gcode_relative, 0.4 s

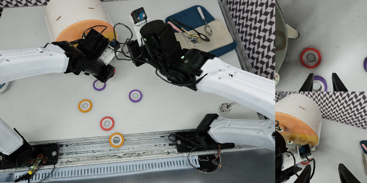R 292 -93 225, 80 36 -47, 42 -91 2, 51. L 286 20 60, 31 -29 -90, -69 -73 -1, 31. Camera -109 -67 713, 42 -3 -91, -9 -100 -1

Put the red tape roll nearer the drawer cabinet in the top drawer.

T1 G91 G1 X-2.0 Y4.9 Z0.7 A-0.5 B0.4 C0.6 S50.2
T2 G91 G1 X0.7 Y-1.2 Z-3.7 A0.2 B0.2 C0.2 S30.2
